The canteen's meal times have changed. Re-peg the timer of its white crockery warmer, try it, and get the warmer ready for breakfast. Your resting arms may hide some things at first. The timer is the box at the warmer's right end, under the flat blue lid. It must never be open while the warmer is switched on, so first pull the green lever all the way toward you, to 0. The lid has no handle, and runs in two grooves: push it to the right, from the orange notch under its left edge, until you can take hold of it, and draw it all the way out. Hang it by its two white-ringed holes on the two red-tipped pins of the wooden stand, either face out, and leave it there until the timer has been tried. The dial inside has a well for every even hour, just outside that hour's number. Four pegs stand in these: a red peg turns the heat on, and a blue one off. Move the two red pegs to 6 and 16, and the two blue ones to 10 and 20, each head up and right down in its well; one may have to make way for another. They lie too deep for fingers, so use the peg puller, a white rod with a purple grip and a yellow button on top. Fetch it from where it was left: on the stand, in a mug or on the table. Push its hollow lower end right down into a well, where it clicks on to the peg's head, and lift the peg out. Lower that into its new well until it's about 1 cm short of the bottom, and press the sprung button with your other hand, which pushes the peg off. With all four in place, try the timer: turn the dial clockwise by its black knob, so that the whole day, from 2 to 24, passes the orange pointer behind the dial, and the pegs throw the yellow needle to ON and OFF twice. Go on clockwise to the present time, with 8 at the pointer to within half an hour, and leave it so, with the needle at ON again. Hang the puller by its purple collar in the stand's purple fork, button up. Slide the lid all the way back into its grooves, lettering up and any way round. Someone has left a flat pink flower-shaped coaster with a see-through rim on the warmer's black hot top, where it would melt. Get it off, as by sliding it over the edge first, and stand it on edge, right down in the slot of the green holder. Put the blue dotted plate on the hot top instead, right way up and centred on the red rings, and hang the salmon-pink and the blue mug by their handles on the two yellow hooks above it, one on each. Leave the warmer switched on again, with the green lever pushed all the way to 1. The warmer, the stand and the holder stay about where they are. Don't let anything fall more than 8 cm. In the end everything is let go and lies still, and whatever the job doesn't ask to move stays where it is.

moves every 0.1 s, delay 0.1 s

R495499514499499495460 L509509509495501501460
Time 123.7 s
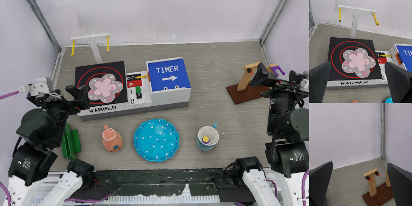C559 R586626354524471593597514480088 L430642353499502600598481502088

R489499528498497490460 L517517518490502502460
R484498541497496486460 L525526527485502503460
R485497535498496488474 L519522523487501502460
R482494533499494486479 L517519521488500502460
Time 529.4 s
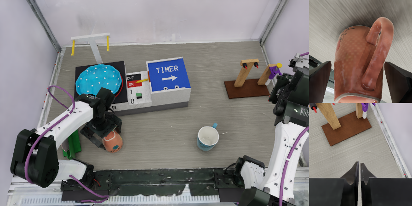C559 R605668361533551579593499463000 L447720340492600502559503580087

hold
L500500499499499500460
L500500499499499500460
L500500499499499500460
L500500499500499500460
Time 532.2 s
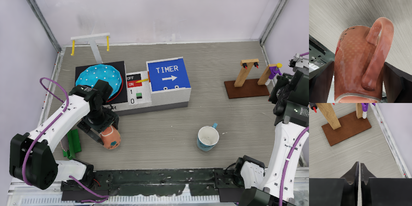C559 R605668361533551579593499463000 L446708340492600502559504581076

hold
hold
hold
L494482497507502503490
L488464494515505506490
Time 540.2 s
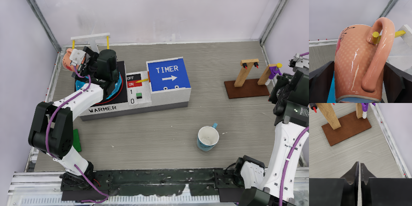C559 R605668361533551579593499463000 L417672404412504548542458581076

L501513504494502501490
L501513504494502501490
L501513504494503501490
L501513504493503501490
L501513504493503501490
L501513504494503501490
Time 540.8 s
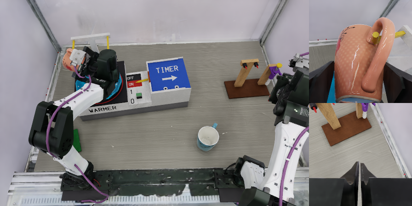C559 R605668361533551579593499463000 L417673404413505548543460581076

L501509502496502501490
L501502498
L501502498
L501502498
L501502498
L501502498
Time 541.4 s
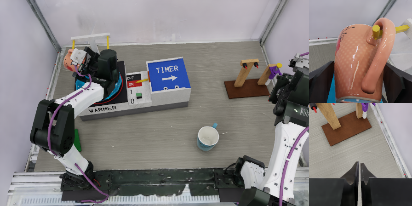C559 R605668361533551579593499463000 L417675405413505549543461581075

L500502498
L500502498
L499502498
L500502498
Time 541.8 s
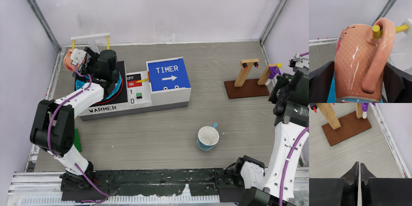C559 R605668361533551579593499463000 L417675405413505549543461581075

L499502498
L499502498
L499502498
R487507495495499502538 L499502499499499501514
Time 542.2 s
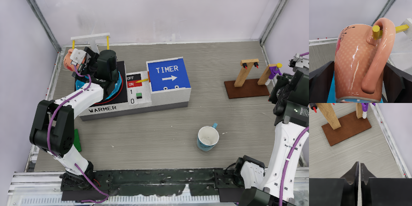C559 R605668361533551579593499463000 L416675405413506550544461581075

R474514491489498503538 L499502499499499501513
R469517488486497504531 L499502499499499501512
R467519483483499504500 L500494501503498499500
R469517479482501504500 L500488503506498498500
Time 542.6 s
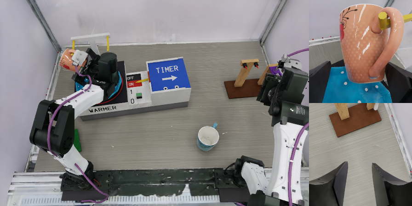C559 R596672360525560576595498470037 L416679404414507551546469583087

R472516480483502503500 L501487504507498498500
R471519478481502504500 L501486504508498497500
R472520477480504503500 L500488503507498498500
R474516478482504503500 L500491502506498498500
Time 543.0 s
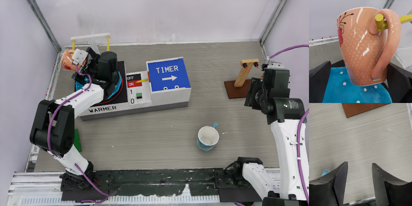C559 R584678356518572567597497476037 L417677405414507551546467582087

R472517478481503503500 L505495497504500499500
R473517477481504503500 L510497494503502499500
R475515479482503502500 L513497493502504499500
R472515478482503502500 L519498488501507499500
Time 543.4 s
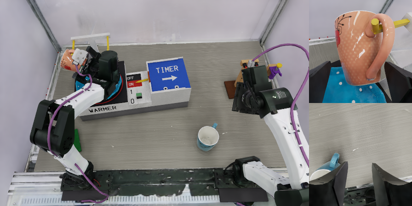C559 R573683352513584553598497481037 L419676405415506552546464581087

R471516478481503502500 L523497482501509500500
R473514479483502502500 L522498480501509500500
R472513478483502502500 L525497479501510500500
R470513478482502503500 L526497479500510500500
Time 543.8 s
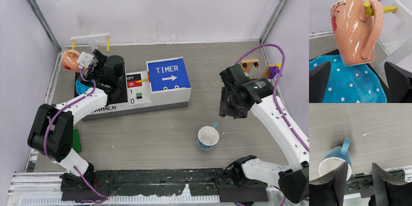C559 R563689348510592538599496484037 L427675401420506559553461575087

R470512479482501503500 L524498480499510500500
R468514478481500503500 L507497476495509501500
R466515477480500503500 L488497473491507503500
R469512478482500503500 L479500474488506504500
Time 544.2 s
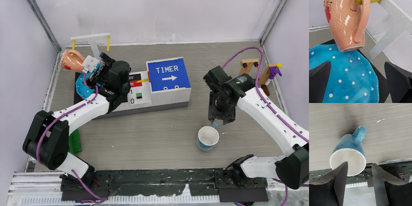C559 R552695344507597523599496487037 L433672395425506566559460570087

R467513478481500503500 L475500473485507505500
R466513477480500504500 L474504472482509506500
R468510478481499503500 L476509473480510507500
R479505483486500502500 L475509469478512507500
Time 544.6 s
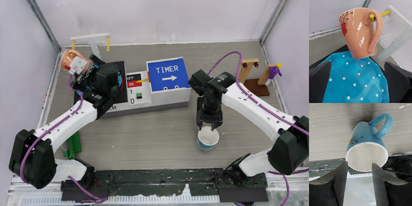C559 R542701340503600506600497491037 L425667388428509568562465570087

R491499488491501501500 L474508468477513507500
R499495491495502500500 L477512470477513507500
R501494493497502500500 L476512468476514506500
R502494494497502499500 L477514467475516506500
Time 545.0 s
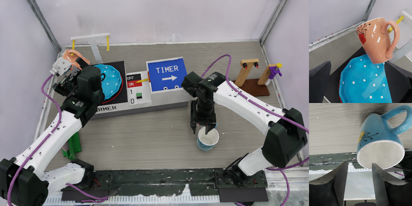C559 R539702338501600501600499491037 L416663379432515572567474569087

R503494494497502499500 L479515469475516506500
R503495494498501499500 L480510467476517505500
R504497494498501498500 L482506467476520504500
R504499495 L490506476480517503500
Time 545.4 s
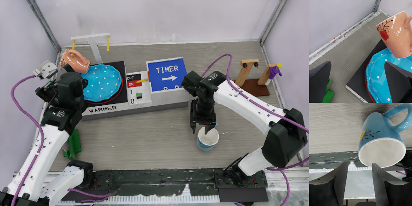C559 R538701338501600500600499490037 L406663369438526574574488567087

R502499497 L493504477482519502500
L497506478483520501500
L501507485485518501500
L500503483487518500500
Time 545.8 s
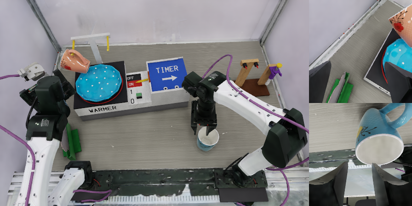C559 R539700337502600499599498489037 L399661361443535575579496562087

L506501486488520499500
L506501488491519499500
L507498488492519499500
L513498491492521499500
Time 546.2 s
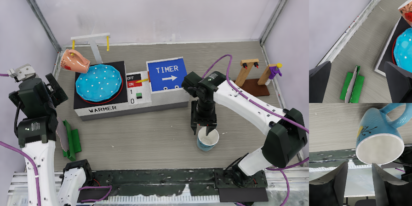C559 R539700337502600499599498490037 L397661356450542576584501554087

L513497493493520499500
L514496497495519499500
L518499501495520498500
L519500504495520497500
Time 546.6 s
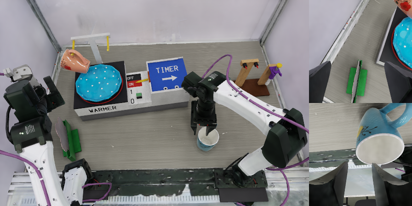C559 R539700337502600499599498490037 L399659353460546579590503544087

L519498505496519497500
L517497504497518498500
L515498503498514499500
L512499502499511499500
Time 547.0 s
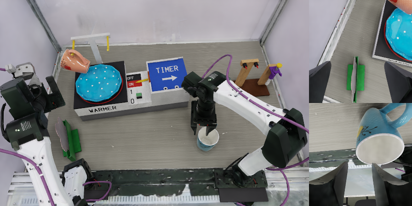C559 R539700337502600499599498490037 L401658354470550581594502533087

L510500503500508499500
L508500503501507499500
L506499503501506500500
L506499503501506500500
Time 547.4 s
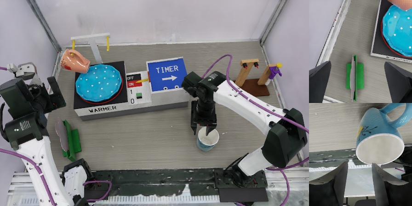C559 R539700337502600499599498490037 L403658354473551582595502530087

L505499503501505500500
L503499502501503500500
hold
hold
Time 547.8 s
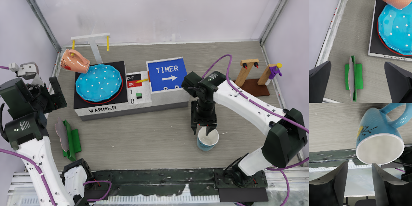C559 R539700337502600499599498490037 L404658354477551583597501526087

hold
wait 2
R498508500500500502500
R496516500500499503500
R497522500500499503500
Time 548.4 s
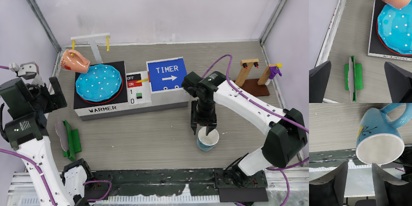C559 R538700337501600500599499490037 L404658354477551583597501526087

R499527498
R500527497
R500523498
R501519498
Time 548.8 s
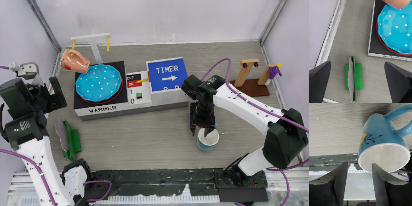C559 R538706337500600501599501490037 L404658354477551583597501526087

R501518498
R502518497
R502520496
R503520495
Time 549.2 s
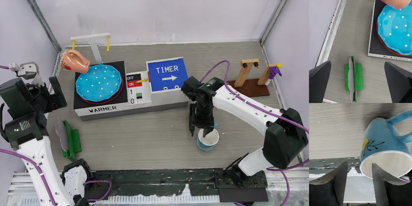C559 R537708338499600502599502490037 L404658355477550583597501526087

R503519496497500499500
R503516496497500499500
R503514495497500499500
R504512495497500498500
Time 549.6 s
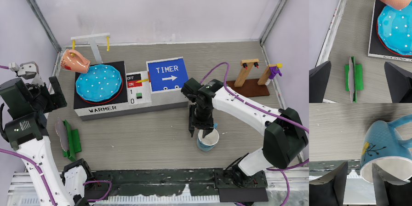C559 R537710338498600503599502490037 L404658355477550583597501526087

R504512494496500498500
R504512494496500498500
R504512494496500498500
R504511495497500498500
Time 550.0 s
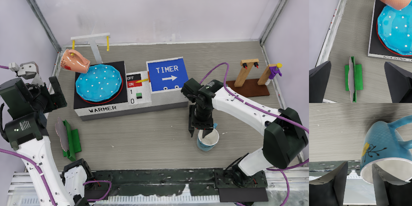C559 R537711338498600502599502490037 L404658355477550583597501526087

R503507497
R501504499
hold
hold
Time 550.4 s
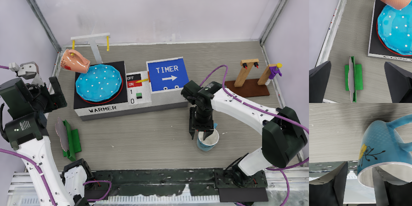C559 R538712337499600500599501490037 L404658355477550583597501526087

hold
hold
R501500500499500500463
R501500500499500500463
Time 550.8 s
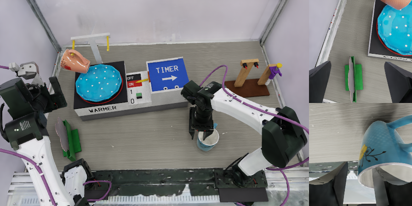C559 R538713337499600500599501490025 L404658355477550583597501526087

R501500500500500500476
R501500500500500499493
R501501500500500499493
R501501500500500499493
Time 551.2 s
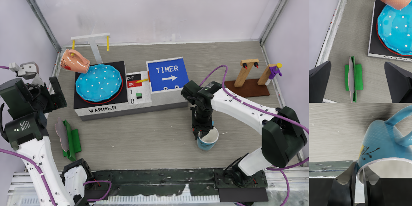C559 R538712337499600499600501490008 L404658355477550583597501526087

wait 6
R500495500
R500490500
R500481500
R499472501
R497463502
R498455502
R499463500
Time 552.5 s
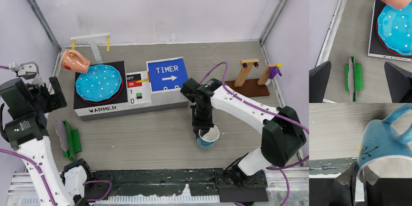C559 R538707338500600500600500490007 L404658355477550583597501526087

R501474498
R502483495
R502486496
R500486499
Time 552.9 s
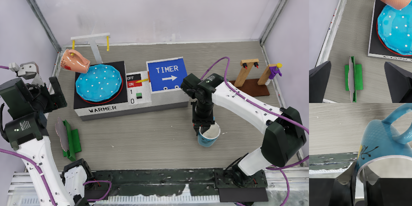C559 R538704337501600498600499490007 L404658355477550583597501526087

R499486500
R498487500502500502494
R498490500
R500494500
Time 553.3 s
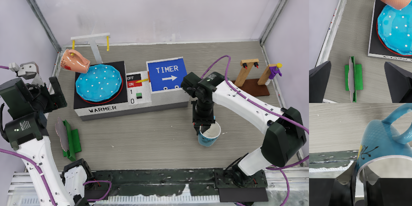C559 R538701337501600499600499490007 L404658355477550583597501526087

R500496499
R500497500
hold
hold
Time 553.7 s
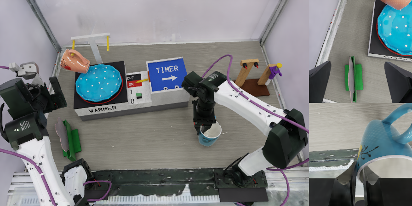C559 R538700337500600500600500490007 L404658355477550583597501526087

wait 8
R485484503506494503494
R472467506511489506494
R460453508516484508494
R457450507517482508494
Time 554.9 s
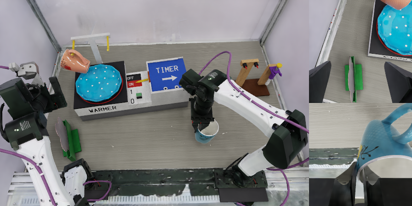C559 R530691339492599508600508499007 L404658355477550583597501526087

R462457507517482505494
R466463509516482503494
R465469513517481502494
R464470516518481503494
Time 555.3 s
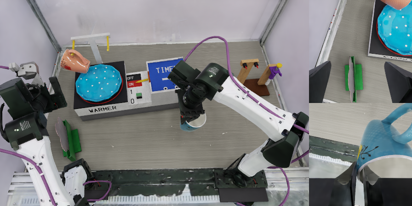C559 R518676340479595522597517519007 L404658355477550583597501526087

R462471518520481504494
R461472520521480505494
R459474523523480506494
R455475527524480508494
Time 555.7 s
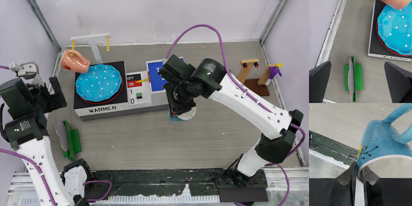C559 R509667342469590531590518539007 L404658355477550583597501526087

R451476530525480510494
R448475532526479512494
R447475534527479513494
R446474535527479514494
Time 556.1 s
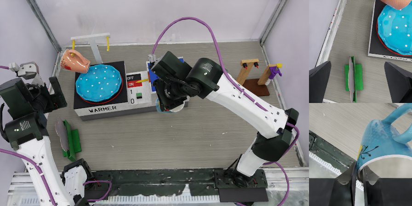C559 R500663346458582538580515558007 L404658355477550583597501526087

R444475536527478515494
R442477535527478516494
R442480536527477517494
R443485537527477517494
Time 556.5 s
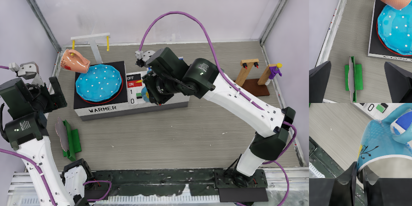C559 R489658353443570542566509574007 L404658355477550583597501526087

R445491538527477517494
R446491539527477517494
R447491540528478518494
R448489539528478519494
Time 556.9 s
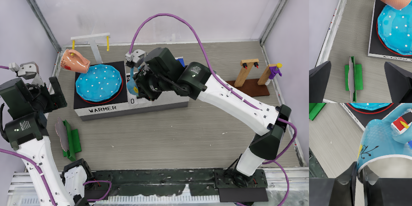C559 R480661360430560539550502587007 L404658355477550583597501526087

R450489537527479519494
R453488534526479519494
R457487532525481519494
R461488530524482519494
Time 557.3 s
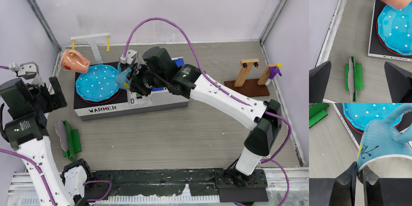C559 R471665368419549534535493594007 L404658355477550583597501526087

R464488527523483518494
R467487525522484518494
R468488525522485517494
R470490524522485517494
